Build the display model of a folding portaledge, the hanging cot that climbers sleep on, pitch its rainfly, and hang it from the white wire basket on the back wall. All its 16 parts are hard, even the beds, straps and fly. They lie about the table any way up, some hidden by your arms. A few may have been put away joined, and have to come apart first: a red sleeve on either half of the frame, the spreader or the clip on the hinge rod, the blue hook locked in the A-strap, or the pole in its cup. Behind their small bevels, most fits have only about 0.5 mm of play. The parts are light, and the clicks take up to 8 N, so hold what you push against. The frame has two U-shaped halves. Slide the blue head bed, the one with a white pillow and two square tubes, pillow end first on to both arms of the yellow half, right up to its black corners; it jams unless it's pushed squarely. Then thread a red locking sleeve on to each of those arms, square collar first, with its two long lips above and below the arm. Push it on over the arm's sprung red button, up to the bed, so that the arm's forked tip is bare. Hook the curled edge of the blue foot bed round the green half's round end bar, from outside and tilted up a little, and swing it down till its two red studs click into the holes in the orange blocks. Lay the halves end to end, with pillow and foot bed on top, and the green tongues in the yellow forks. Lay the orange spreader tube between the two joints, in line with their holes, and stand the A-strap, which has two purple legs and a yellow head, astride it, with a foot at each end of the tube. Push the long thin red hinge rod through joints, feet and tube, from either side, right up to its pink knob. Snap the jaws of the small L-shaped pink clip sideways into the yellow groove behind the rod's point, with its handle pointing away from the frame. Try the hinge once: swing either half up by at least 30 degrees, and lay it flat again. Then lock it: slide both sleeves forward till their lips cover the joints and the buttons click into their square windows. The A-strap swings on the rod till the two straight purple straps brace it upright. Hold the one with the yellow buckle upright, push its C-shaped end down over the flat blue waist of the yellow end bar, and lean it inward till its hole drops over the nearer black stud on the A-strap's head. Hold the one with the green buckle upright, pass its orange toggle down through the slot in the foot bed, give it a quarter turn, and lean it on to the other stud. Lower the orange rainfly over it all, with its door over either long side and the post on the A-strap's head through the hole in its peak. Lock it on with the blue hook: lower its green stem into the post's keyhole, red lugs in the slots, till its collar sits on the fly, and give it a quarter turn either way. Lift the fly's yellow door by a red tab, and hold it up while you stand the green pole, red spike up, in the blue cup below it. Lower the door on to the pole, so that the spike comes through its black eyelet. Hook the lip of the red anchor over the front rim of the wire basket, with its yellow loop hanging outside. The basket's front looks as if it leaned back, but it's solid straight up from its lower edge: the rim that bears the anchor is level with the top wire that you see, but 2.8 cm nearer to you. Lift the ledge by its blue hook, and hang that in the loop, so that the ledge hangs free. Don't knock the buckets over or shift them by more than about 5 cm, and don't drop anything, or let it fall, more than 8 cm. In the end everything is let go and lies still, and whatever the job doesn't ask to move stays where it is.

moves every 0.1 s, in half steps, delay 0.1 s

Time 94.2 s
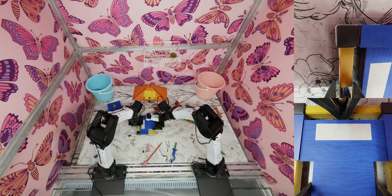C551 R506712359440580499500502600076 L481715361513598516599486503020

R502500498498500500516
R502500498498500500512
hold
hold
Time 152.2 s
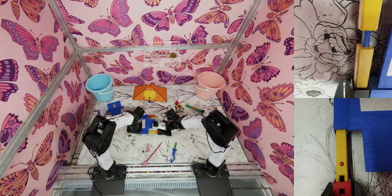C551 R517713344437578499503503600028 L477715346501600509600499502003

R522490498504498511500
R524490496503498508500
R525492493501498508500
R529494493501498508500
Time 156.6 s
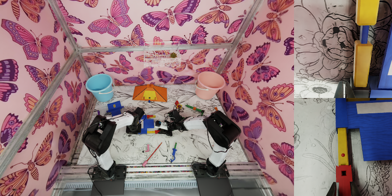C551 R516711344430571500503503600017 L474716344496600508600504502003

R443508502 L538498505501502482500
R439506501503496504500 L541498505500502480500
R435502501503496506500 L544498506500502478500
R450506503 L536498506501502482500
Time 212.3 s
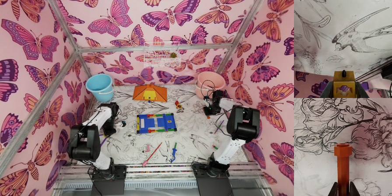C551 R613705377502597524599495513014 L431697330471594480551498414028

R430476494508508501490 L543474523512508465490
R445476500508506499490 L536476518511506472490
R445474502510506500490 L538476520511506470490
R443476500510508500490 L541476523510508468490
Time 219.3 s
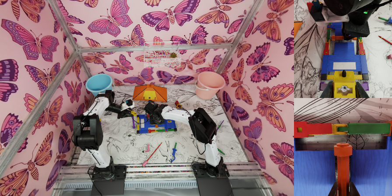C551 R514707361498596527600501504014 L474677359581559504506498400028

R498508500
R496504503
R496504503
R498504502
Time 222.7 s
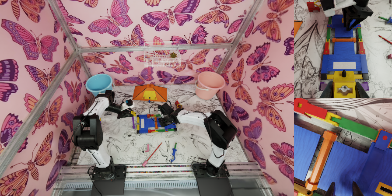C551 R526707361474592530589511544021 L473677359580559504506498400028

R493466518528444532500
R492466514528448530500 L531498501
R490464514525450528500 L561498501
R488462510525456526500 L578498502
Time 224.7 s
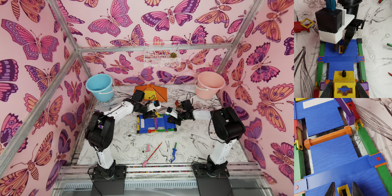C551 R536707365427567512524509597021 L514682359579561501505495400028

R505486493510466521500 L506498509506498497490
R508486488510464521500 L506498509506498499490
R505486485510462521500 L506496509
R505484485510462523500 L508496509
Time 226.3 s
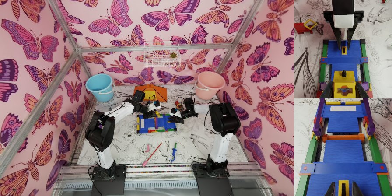C551 R539705364417556494495502600021 L515682360580560504506498400028

hold
L496504501500498498490
L494508503
L494508503
L497504507501498496490
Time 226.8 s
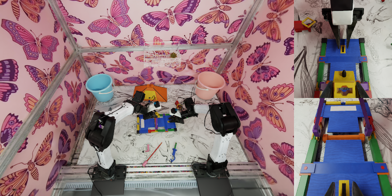C551 R539705364417556494495502600021 L515684360579561503506497400028

L499500508
L501498506
L501496506
L501496504
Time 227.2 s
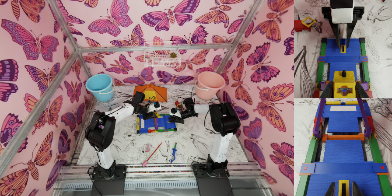C551 R539705364417556494495502600021 L515684360580560504507498400028

L501496504
L501496504
hold
hold
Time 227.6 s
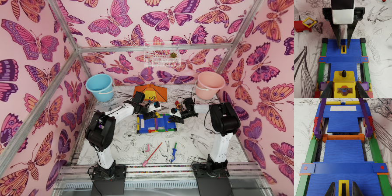C551 R539705364417556494495502600021 L515684360580560504507498400028

L500500502
L500502502
L500504500
L502506500
L502506498
L501508496
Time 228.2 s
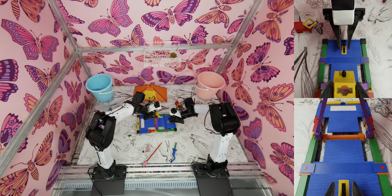C551 R539705364417556494495502600021 L515684360580559504506498400028

L501510496
L501512496
L501512496
L499510496
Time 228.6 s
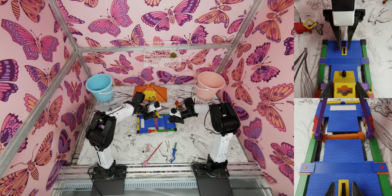C551 R539705364418556494495502600021 L516684360581558504507498400028

L499512496
L499512496
L499512496
L499510496
L497512496
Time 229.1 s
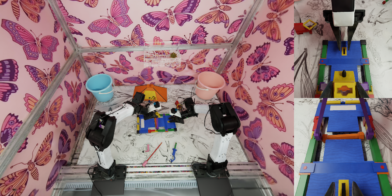C551 R539705364418556494495502600021 L516684360581558504507498400028

L498510498
L496510499
L496510499
L496510499
L496510499
L496502499
L496492501500500502490
L498486500
L500480500500500500490
L502478502
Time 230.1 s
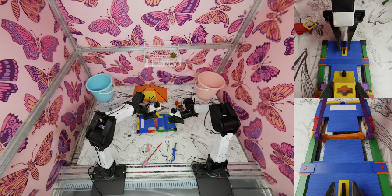C551 R539705364418556494495502600021 L516685360581558504507498400028

L503476504
L503476504
L503476504
L503474506
L503476506
L505478503
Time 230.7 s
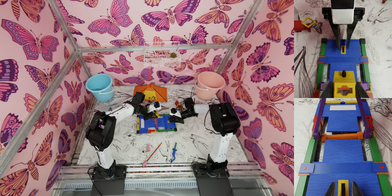C551 R539705364418556494495502600021 L515685360580559503507496400028

L505480505505500495490
L505480505505500495490
L503482506505500495490
L505482505505500495490
L505484503505500495490
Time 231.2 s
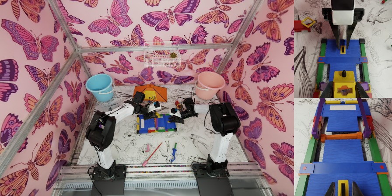C551 R539705364418556494495502600021 L515684360580559503507496400028

L505486503505500495490
L502488502
L500492500
hold
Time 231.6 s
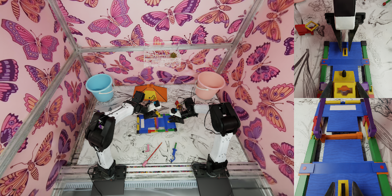C551 R539705364418556494495502600021 L516682361581558505507499400028

L499504496
L501506494
L501506496
L499506496
L497506496
L497506496
L499506496
L499506496
L500506498
L498504498
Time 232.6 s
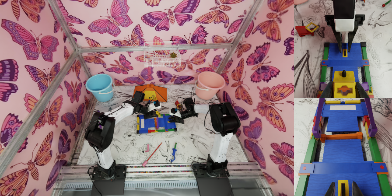C551 R539705364418556494495502600021 L516682360582557505507499400028

hold
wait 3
R530502495501500486487 L494488499500502502490
R557504492501500471487 L489476498
R583504487501500459494 L469468495
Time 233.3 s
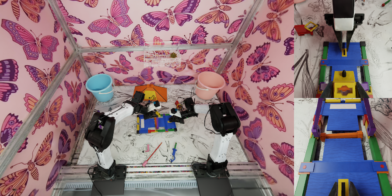C551 R540706364419558494495502600009 L515682360581558504507497400028

R594498483502498453500 L453458498504504501490
R572504483503496461500 L429460502506502501490
R548514483503496471500 L415470503506502501490
R525514483501496482500 L439482499
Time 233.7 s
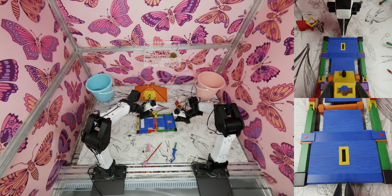C551 R551708364431572496496502600004 L508679359581559504508497400028

R511518484500496490500 L438490493502506500490
R501526484499496494500 L433496488502508500490
R499524482 L447494487502508500490
R497520484 L441494488
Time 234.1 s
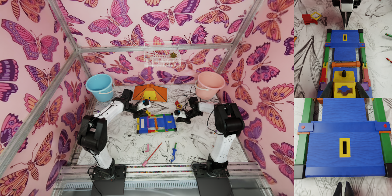C551 R553710364435576496495501600004 L497678360580559505508498400028

R495514485 L446492483502506500490
R494510487 L446492483500506498490
R493510485 L447494485
R495510483495500497500 L457494485500506498490
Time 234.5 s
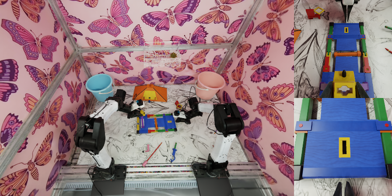C551 R552711364435576497495499600004 L488678360580559506508499400028

R495510485493500497500 L467492486500506498490
R495510483493500497500 L474492488500506498490
R495508485493500497500 L478492492
R497508484494500499500 L481490493
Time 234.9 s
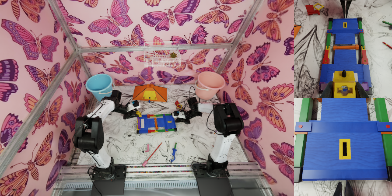C551 R552711364435576497494499600004 L482679359580559505507499400028

R498508486 L481490495
R498508486 L483490497
R496506487 L489490498
R492506489 L496492499
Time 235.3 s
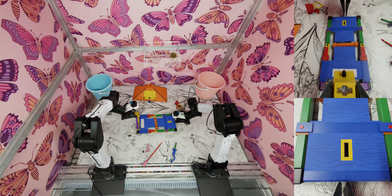C551 R552711363436576496495501600004 L479679358580559505507500400028

R493504493 L498492500
R495504493 L498492500
R495504493 L498492502
R497502492 L498496500
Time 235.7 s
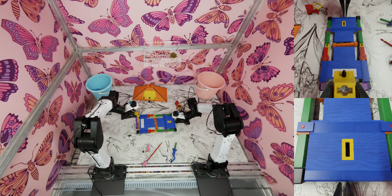C551 R551711363436576496495501600004 L479678358581559505506500400028

R497504492
R497504492 L500504498
R497502492 L500504500
R497502494
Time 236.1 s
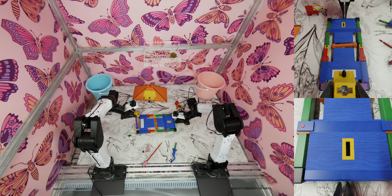C551 R551712362436576495495502600004 L479677358581558504505499400028

hold
hold
hold
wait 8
R508480501500500500527
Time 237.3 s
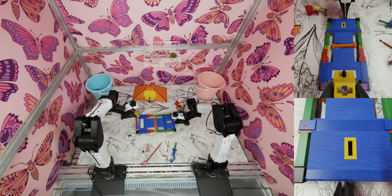C551 R551712362436577495494502600004 L479677358581558504505499400028

R516460501500502500527
R504446501497510496515
R491434504499520492500
R476442502496532489500
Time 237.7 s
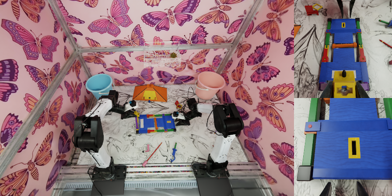C551 R551710361436577493497506600030 L479677358581558504505499400028

R469458499493540485500
R466482494489546482500
R471494497486550480500
R473492507490554479500
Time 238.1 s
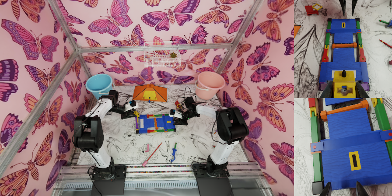C551 R545705358441581498512512599030 L479677358581558504505499400028

R472486513493556481500
R472484513495558481500
R470482515495558483500
R472484513495558483500
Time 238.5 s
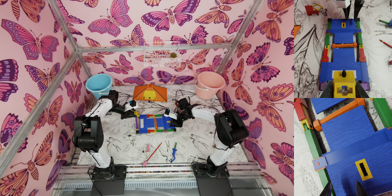C551 R539705356450587502536518592030 L479677358581558504505499400028

R472482513495558483500
R471478517497558482500
R467472522499558482500
R467474522499558482500
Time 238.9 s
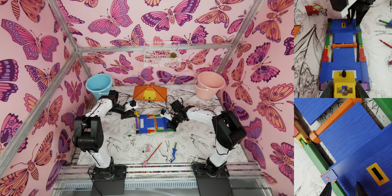C551 R534706354461592505558520579030 L479677358581558504505499400028

R471482517497558482500
R475492510493558481500
R477496508490558479500
R477492508490558479500
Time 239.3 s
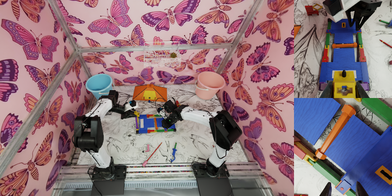C551 R527704353471595509577518562030 L479677358581558504505499400028

R475490507492556479500
R476490504492556479500
R478492502492556477500
R478492500492556477500
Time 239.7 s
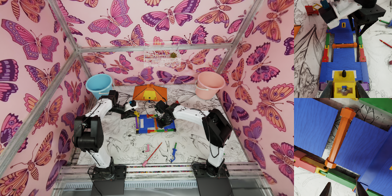C551 R521703352481598508590514540030 L479677358581558504505499400028

R479492498490556477500
R483498495490552477500
R489502496492548479500
R498504498495538481500
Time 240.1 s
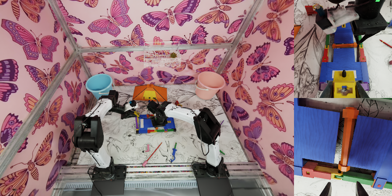C551 R515703351491600504598508516030 L479677358581558504505499400028

R506508501500524486500
R509508506504514491500
R508510511507508493500
R506516511507504495500
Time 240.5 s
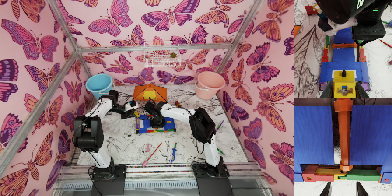C551 R514705350496600500600504504030 L479677358581558504505499400028

R506522511507502495500
R504522511507502495500
R504518513507500495500
R502510514509500496500
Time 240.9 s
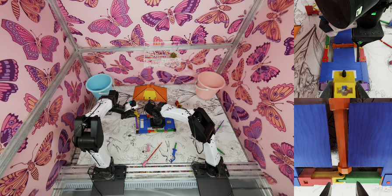C551 R514707350497600500600503503030 L479677358581558504505499400028

R502506514509500496500
R502504514509500496500
R502504514509500496500
R502504512508500497500
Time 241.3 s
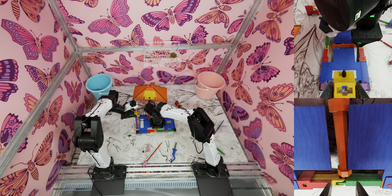C551 R514708350497600501600503502030 L479677358581558504505499400028

R503504508
R503502504
hold
hold
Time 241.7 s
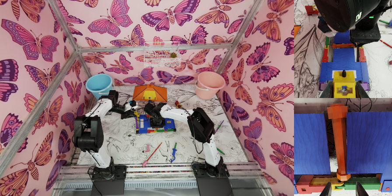C551 R515708351499600504600501502030 L479677358581558504505499400028

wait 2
R502504498494500499500
R506508497491500497500
R504508499492500499500
R502500500494500501500
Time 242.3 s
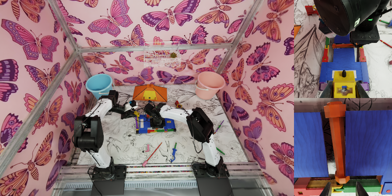C551 R515710351500600503600500502030 L479677358581558504505499400028

R496494503
R494494503
R494496503
R494498503
R494500503
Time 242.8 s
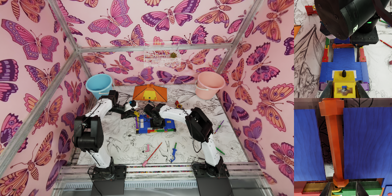C551 R515711351501600502600499502030 L479677358581558504505499400028

R494500503497500505500
R495500505497500505500
R494498503497500505500
R494496503497500507500
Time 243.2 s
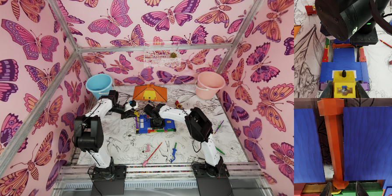C551 R515712351502600502600498502030 L479677358581558504505499400028

R494496503497498507500
R494496503497500505500
R496496503
R498496502
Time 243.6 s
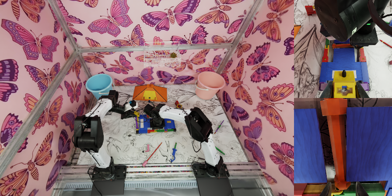C551 R515712351500600501600500503030 L479677358581558504505499400028

R498496502
R498496502
R498496502
hold
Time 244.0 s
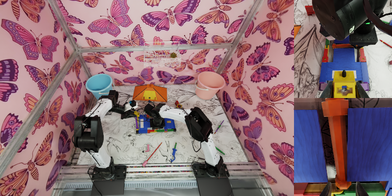C551 R515711351499600500600501503030 L479677358581558504505499400028

hold
R504500499
R504500499
hold
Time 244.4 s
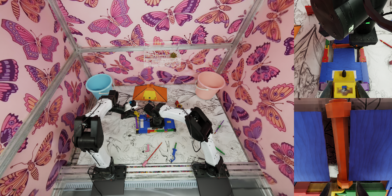C551 R514711351499600500600501503030 L479677358581558504505499400028

hold
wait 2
R496500499502498502492
R491500497505498503492
R489500498502498502495
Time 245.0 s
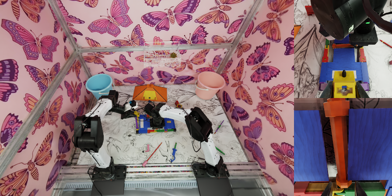C551 R514711351499600500600501503025 L479677358581558504505499400028

R489500496
R489500498
R487500498
R487500498
R489500498
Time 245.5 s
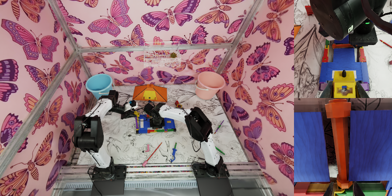C551 R514711351499600500600501503023 L479677358581558504505499400028

R491500496
R491500496
R491500496
R493500495
R495502497
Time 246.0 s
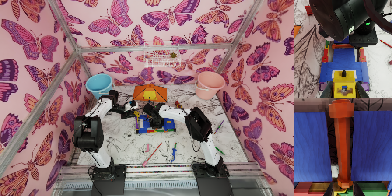C551 R513711351499600500600501503023 L479677358581558504505499400028

hold
hold
hold
R500502500502502500493
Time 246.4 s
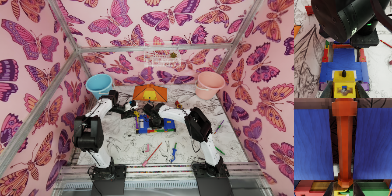C551 R513711351499600500600501503023 L479677358581558504505499400028

R500502500502502500493
hold
hold
hold
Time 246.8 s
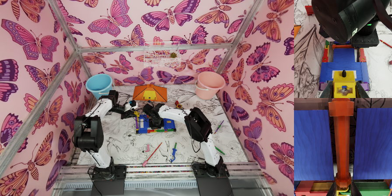C551 R513711351499600501600501503017 L479677358581558504505499400028

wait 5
R504500501498500498500
R505498505
R505498507
R505496507
R505496507
R505496507
R503496506
R503496506
R503496504
R503496504
